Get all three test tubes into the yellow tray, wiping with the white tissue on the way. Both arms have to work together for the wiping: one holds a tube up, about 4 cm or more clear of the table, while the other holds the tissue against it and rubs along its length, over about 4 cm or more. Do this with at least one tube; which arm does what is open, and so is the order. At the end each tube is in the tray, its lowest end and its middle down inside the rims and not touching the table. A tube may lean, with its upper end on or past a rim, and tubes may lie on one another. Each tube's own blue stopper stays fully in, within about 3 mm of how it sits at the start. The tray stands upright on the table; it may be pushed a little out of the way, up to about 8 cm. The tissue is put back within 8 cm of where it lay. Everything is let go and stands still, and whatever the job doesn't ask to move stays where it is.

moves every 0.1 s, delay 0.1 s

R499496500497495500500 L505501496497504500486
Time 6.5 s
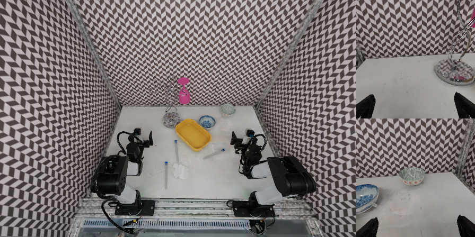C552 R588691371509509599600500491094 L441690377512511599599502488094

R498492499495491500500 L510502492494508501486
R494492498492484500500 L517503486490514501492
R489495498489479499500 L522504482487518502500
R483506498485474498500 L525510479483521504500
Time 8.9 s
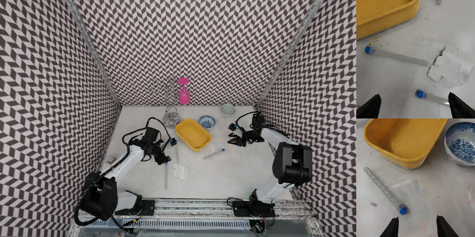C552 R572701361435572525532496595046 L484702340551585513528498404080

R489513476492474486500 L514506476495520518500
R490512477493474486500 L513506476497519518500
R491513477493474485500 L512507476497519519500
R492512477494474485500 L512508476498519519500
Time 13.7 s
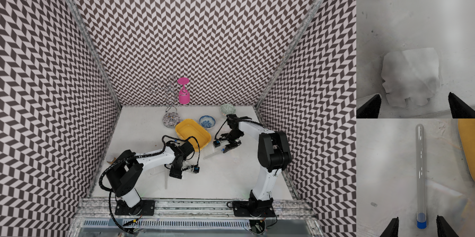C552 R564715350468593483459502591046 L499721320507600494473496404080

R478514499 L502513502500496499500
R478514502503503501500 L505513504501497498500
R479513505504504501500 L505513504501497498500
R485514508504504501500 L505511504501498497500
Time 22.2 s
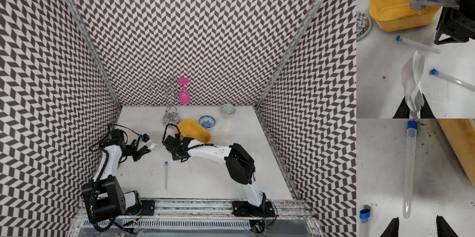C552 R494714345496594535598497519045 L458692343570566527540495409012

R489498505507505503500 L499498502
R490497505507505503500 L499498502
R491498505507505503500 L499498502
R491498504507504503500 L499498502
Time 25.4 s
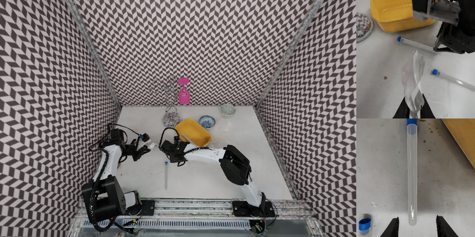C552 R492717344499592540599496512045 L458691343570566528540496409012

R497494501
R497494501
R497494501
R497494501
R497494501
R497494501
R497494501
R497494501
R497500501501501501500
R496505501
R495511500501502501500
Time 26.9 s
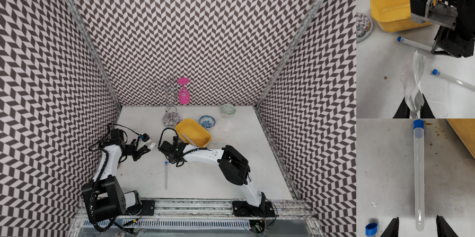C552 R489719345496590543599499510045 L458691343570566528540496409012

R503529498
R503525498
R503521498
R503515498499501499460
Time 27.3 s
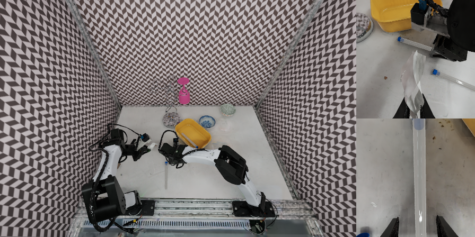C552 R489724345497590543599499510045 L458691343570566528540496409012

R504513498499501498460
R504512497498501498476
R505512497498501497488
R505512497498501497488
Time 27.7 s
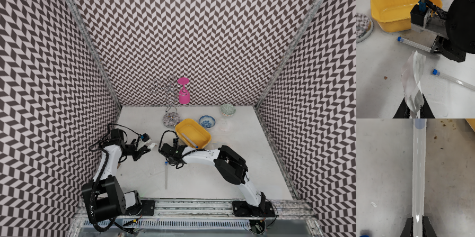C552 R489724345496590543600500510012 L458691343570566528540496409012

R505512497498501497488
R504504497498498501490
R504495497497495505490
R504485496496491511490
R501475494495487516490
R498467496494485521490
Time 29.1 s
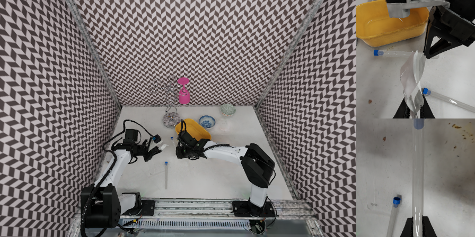C552 R491707343452584525587540530012 L474692342573564524534495406012

R494482493497490512490 L512511513500492502490
R494482495497491511490 L512511510500494502490
R496483495498492510490 L509512509500494503490
R496484495499493509490 L506512508500495503490
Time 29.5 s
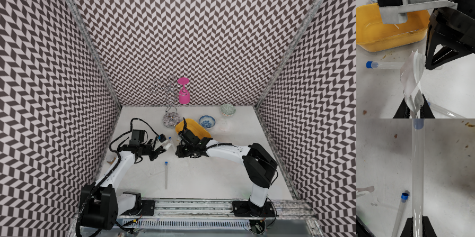C552 R490705343445581519582547533012 L480693344573564525537495407012

R496484495499493509490 L505512507500495503490
R496485496499494508490 L504513507499495503490
R497486497499494508490 L505514506499496503490
R497486497499494508490 L505514506499496503490
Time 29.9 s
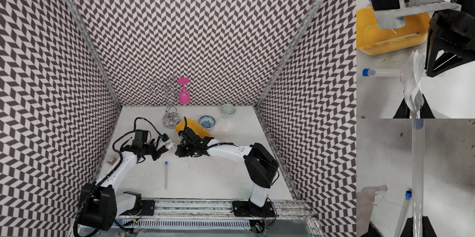C552 R490703342442580516579551534012 L483693345572564527538496408012

R497486497500494508490 L503514505499496503490
R497486497500495507490 L500514505499496503490
R497487496501496506490 L497513505499496502490
R497488497501496506490 L496513504499497502490
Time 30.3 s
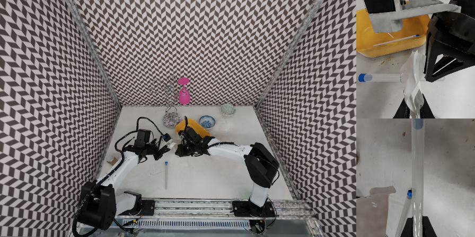C552 R490702342440579515578553535012 L485693345572564527538496408012

R498488497501496505490 L496513503499497503490
R498489497501496505490 L497513503499497503490
R498489497501496505490 L497513503499497503490
R498489497500496505490 L496513503499497503490
R498489497500496505490 L496513503499498503490
R498489497500496505490 L497513503499498503490
R498489497501497505490 L496513503499498503490
R498489497501497505490 L496512503499498502490
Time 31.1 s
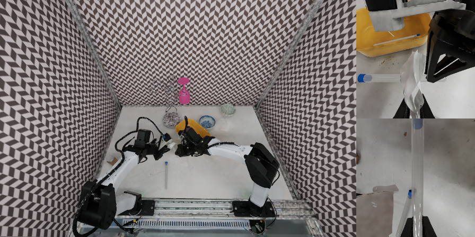C552 R490702342439578514577553535012 L485694346572564527539495408012

R498491498501497504490 L497511503500498502490
R498492498500497504490 L497512502500498502490
R498494498500497504490 L498512502500498502490
R499494498500498503490 L497512502500498503490
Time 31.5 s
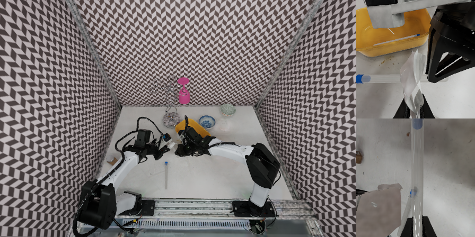C552 R490701342438578514576554536012 L485694346572564527539495408012

R499494499501498503490 L497510503500498502490
R499494499501498503490 L497510503500498502490
R499494499501498503490 L497510503500498502490
R499494499501498503490 L497510503500498502490
R499494499501498503490 L497510503500498502490
R499494499501498503490 L497510503500498502490
R499494499500498503490 L497510503499498502490
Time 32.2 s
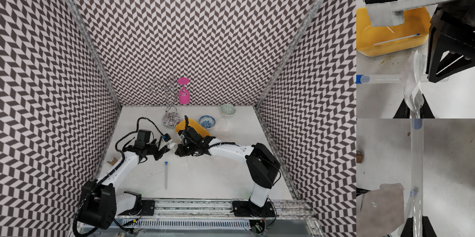C552 R490701341438577514576554536012 L485695346572564527539496408012

R499496499 L497507502499498502490
R499498499 L498504502
R498499499 L499502501
R498499499 L499502501
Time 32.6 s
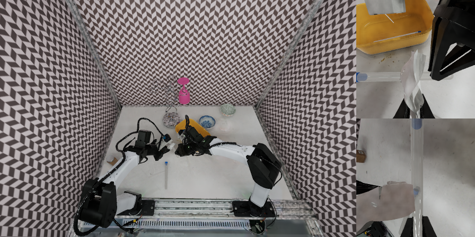C552 R490700341437576513574556537012 L484696346571565528540496408012

R498499499 L499502500
R499499499 L498502501
R498499499 L498502501
L499502500
R499499499 L499502500
L499502500
R498499499 L499502500
R498499500 L499502500
R499499500 L499502500
R499499499 L499502500
R498499499 L499502500
R498499499 L499502500
R498499499 L502507500
R498499499 L505512500
R498499499 L508516499
R497497500 L510519499
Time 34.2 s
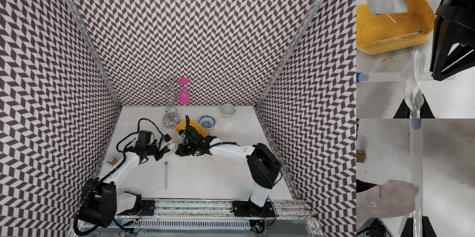C552 R491700342437577513575555536012 L485697346571565529540497409012

R495495501 L510520498
R492493500502499503490 L510522498
R489490499503498505490 L504518501497499502490
R487487498503497506490 L499515505497499502490
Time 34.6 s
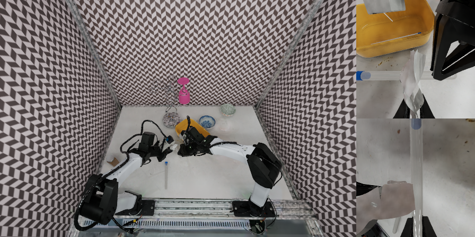C552 R494703342442580513579552533012 L488701347571564530540498408012

R485484496503496508490 L493512510497499502490
R484482495503496509490 L491509513497499502490
R483481495504496509490 L491505516
R488484494503497507490 L493498517
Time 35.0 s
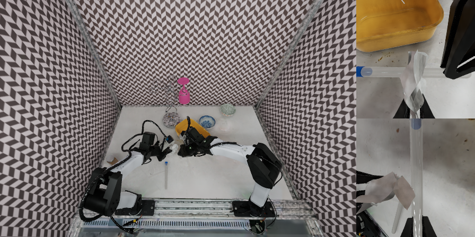C552 R493703342441579513578553534012 L487705350570566529542495409012

R491488494502497505490 L495495513
R492490493501497505490 L496496512
R492491492501497504490 L497496511
R492491491501497504490 L496497512
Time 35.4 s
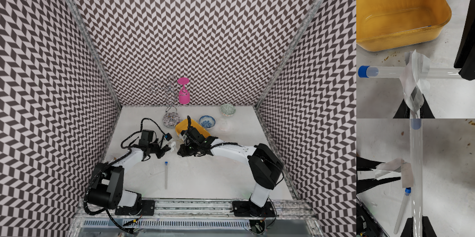C552 R493702342439578515577553535012 L485705353570566528542495409012

R492491491500497504490 L496497511
R492491491500497504490 L496497510
R492491491500498504490 L497497510
R493491491500498504490 L496497510
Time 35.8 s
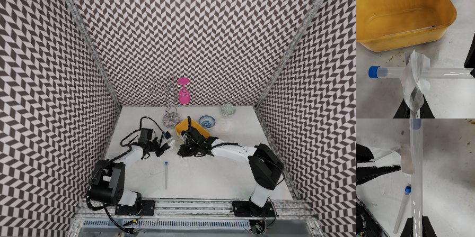C552 R493702341439578515577554535012 L484705356570566528542495409012

R493491491500498504490 L497497509
R492491492501497504490 L498497506
R491491493501497504490 L499497504
R491492493501497503490 L499497503
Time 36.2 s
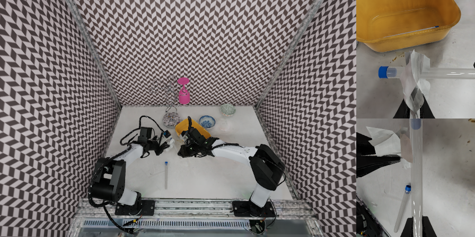C552 R494702341439578515577554535012 L483705358570566529542495409012

R491492493501497503490 L499497503
R491492493500497503490 L499497503
R492491494500497503490 L500497504
R492491494501498503490 L500497504
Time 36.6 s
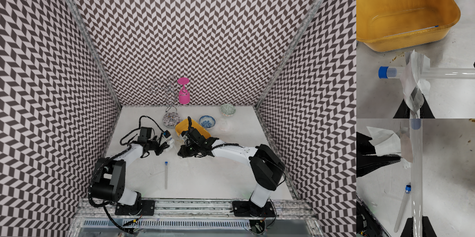C552 R494702340439578515577554535012 L483705358570566528542495409012

R492492494501497503490 L500497503
R492492494500497503490 L500497503
R492492494500497503490 L500497503
R492491494501497503490 L500497503
R492492494501497503490 L500497502
R492492494500497503490 L500497503
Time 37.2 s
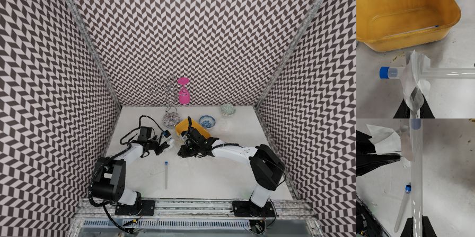C552 R494701340439578515577554535012 L483705358569566528541495409012

R492492494500497503490 L501498502
R492492493500497503490 L501498502
R492492493500498503490 L501498501
R492492494500498503490 L501498501
R492492494500497503490 L501498501
R492492494500497503490 L501498501
R492492493500497503490 L501498501
R492492493500497503490 L501498501
R492492494501497503490 L501498501
R492492494500497503490 L501498501
R492492494500497503490 L501498501
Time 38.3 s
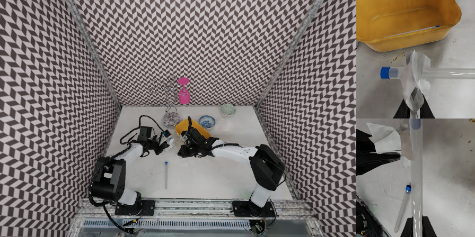C552 R494701341439578515577554535012 L483705358569566528541495409012

R492492493500497503490 L501498501
R491492495500497503490 L504499496
R490492496500497503490 L507499490
R490492498500497503490 L509499484
R489492499500497503490 L511499478
R488492501501497503490 L512500475
R487492502501497503490 L511502476
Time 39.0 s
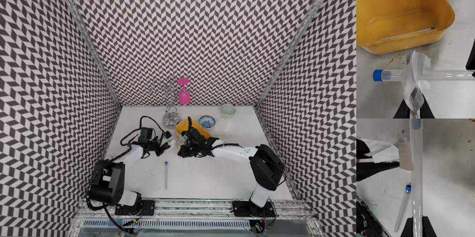C552 R494701340439578515577554535012 L485704355570565528540496408012

R486492503501497503490 L509503477
R486493505501497504490 L509504476
R485493505501497504490 L497494476
R485494505501497504490 L485484478
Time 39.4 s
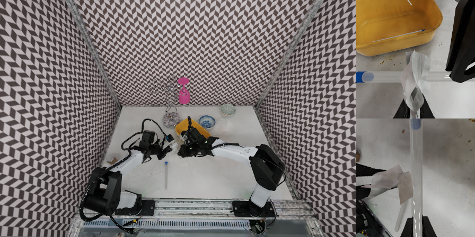C552 R493701341439578514577554535012 L488703349571565528540497408012

R487495504501498504490 L480483481
R501498511502497497490 L485490485497499501490
R514501518502496491490 L494497489497501501490
R525499526504494486490 L502504488496501504490
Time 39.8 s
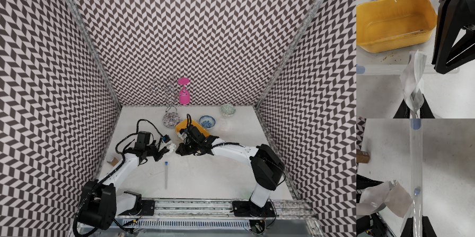C552 R491696342435575515573556539012 L484697346570565530541497409012

R534502530504494483490 L505505486495501507490
R538509526502493480490 L506506486495500509490
R540513523502492478490 L508507485494499513490
R542514522502492477490 L508510484492496516490
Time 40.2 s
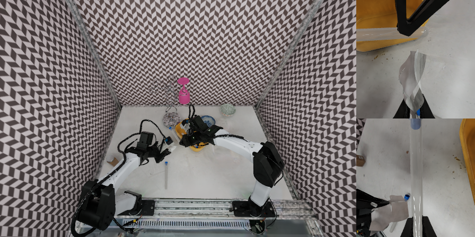C552 R497690353440578518575547548012 L486699342568569524538495408012

R542513521502493477490 L507512484491495518490
R544513523502493477490 L505515484490494520490
R544513524503493477490 L502518483489493521490
R543515522502494477490 L501518483490493520490
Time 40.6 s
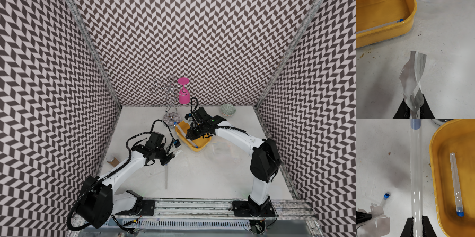C552 R507688362450584521577532556012 L493700337558580518536495407012

R543523521503494477490 L501519482490493522490
R542530522503493477490 L502520482490493523490
R536532517501494480490 L501517484492494520490
R528542513501496482490 L500520483492493522490
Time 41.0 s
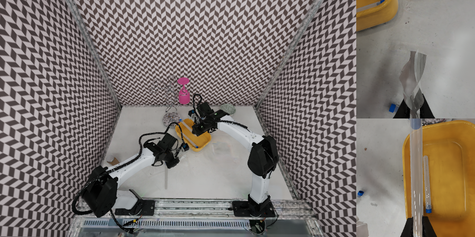C552 R517690370462589525577515562012 L498706331542590509537492407012

R521549508500497485490 L500523481491493524490
R515544504499498488490 L499519485493494520490
R512550502499499490490 L495527487494494519490
R509553503499500492490 L491533488494494519490
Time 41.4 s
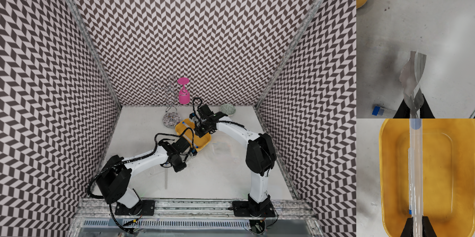C552 R521699372470592526575506566012 L502712326526597501539491408012

R508546501499500493490 L492528492496495516490
R506545502499500494490 L492527494498497512490
R505545502500501494490 L490522498501497507490
R505545501499501494490 L491519500502497505490
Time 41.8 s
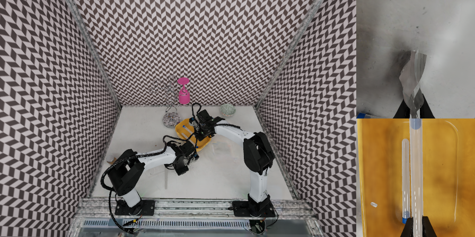C552 R522709372472592527574503567012 L502721324515599496542490410012

R506545500498501494490 L489520498501497506490
R507537500498501495490 L488520497500498507540
R506530499498501495490 L486519496500498507540
R507523499497502495517 L485518494499498507540
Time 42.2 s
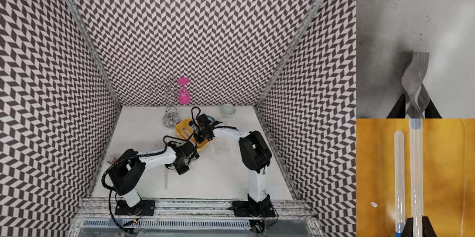C552 R523717373472592528574502567012 L503722325516599497542491410036

R507521498497502495517 L486510495500498506520
R508521496496502494514 L489506497501498505514
R508520495496502494500 L488506497501498505500
R509521494495502494500 L488506497501498505500
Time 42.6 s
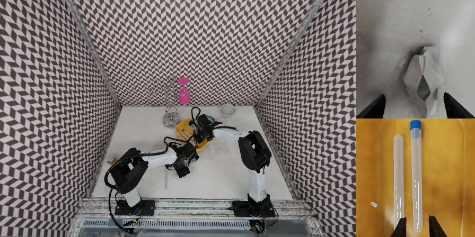C552 R522717374472591529574501567028 L503724324515599496542490410069

R509521494495502494500 L487507496501498506500
R509521494495502494500 L487507496501498506500
R509506494495502494500 L487492496501493505500
R509492494495502495500 L487477496501489504500
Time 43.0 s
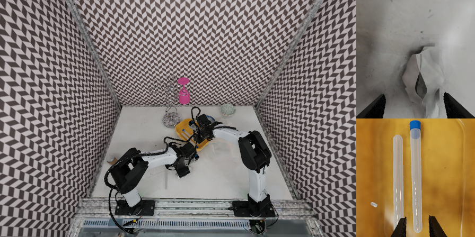C552 R522717374472591530574501567028 L503724325515599497543491410069

R510472493496502495500 L485466493502482503500
R510453494497502496500 L485457493504477500500
R518449489498502496500 L481466490504476500477
R527452484498502497500 L477479488503476502477
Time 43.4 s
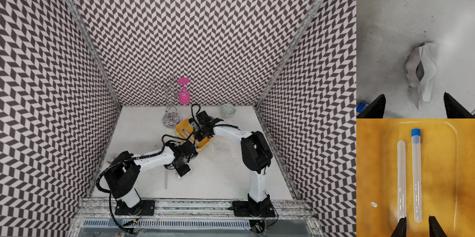C552 R522709374472591529574501567028 L502715324518598501555490417064

R533466479496501496500 L476490488502478504487
R542482477495502495540 L475498487502478504500
R546494473495501495540 L473501486502479504500
R548501469494500496540 L473501487503479504500
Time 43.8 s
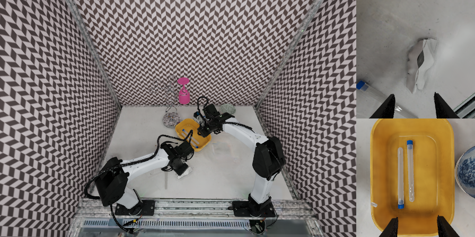C552 R530694372471590534575499566057 L499710322521598506570489429047

R534503475494500497526 L478501491503484504500
R532502478496499498516 L478502492503483504500
R533505476496499498500 L477504491503482504500
R541506472496499499500 L474505489504481504500
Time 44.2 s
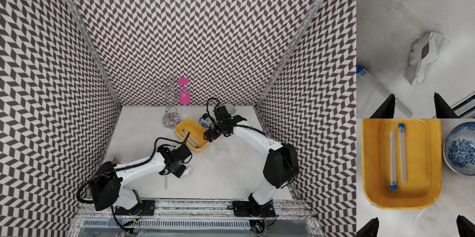C552 R541692366472590533575499566092 L496709319521597509579489440047

R533503480497500499500 L477503491504484504500
R531501481 L477504492505484504500
R531503478497498500500 L477505493505482504500
R538506472496498500500 L474506491505481504500
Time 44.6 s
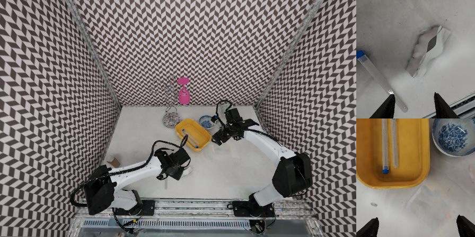C552 R552690361472589535576498565092 L493710317520597513586489451047

R531505477496499500500 L477504494505484504500
R529504477496498500500 L477505494506483504500
R530506475495498500500 L475506493506482504500
R537508469494498500500 L473507492506480505500
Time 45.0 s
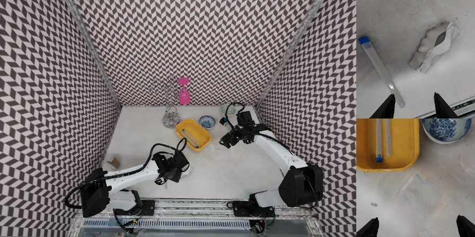C552 R563689357471588538576497565092 L490710314519597518592489463047

R529507474494498500500 L475505495505483505500
R524506474494497500500 L475506496506483505500
R521508475493497501500 L474507495506484505500
R522509473493497502500 L473507494506484505500
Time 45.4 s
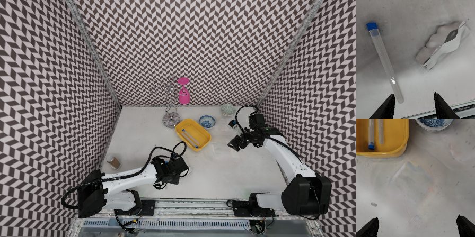C552 R573687352471587540576496565092 L487711312516596522596489476047

R521508475493498502500 L475506496506485505500
R513508477493497502500 L476505498506487506500
R505509481493497502500 L477509498505488506500
R500510483492498502500 L477511499505489506500
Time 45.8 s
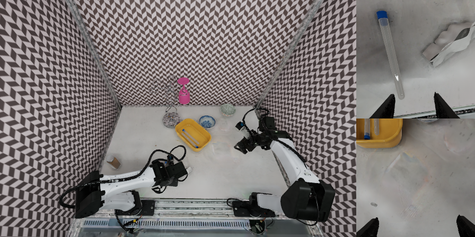C552 R581687349471586541576495565092 L485712310514596525598489486047

R498510485492498502500 L477512499505490506500
R497509486492499502500 L479511500506491505500
R498509487492500502500 L481510500506491505500
R498509487492501502500 L482509500506492505500
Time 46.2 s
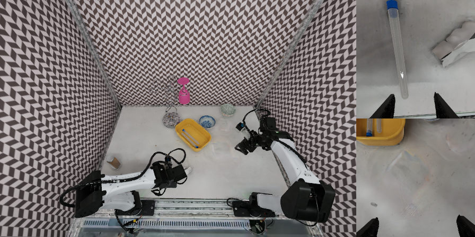C552 R581687348470587540575495567092 L482715308511596526599491493047

R498509488492501502500 L483508501506493504500
R498509488492501502500 L484506503506494505500
R498509488492501502500 L484505503506495505500
R498509488492501502500 L485503504506497505500
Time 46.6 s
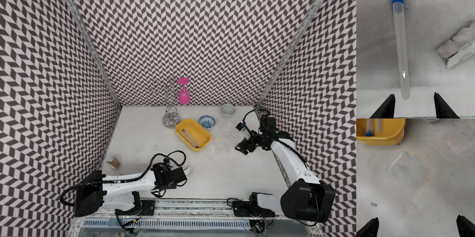C552 R581687348470587540574495567092 L481716308510596528600490498047

R498509488492501502500 L485503503505497505500
R499508489493501502500 L484504503505498506500
R499507492495501501500 L484504503505498506500
R500506495496500501500 L484504503505498506500
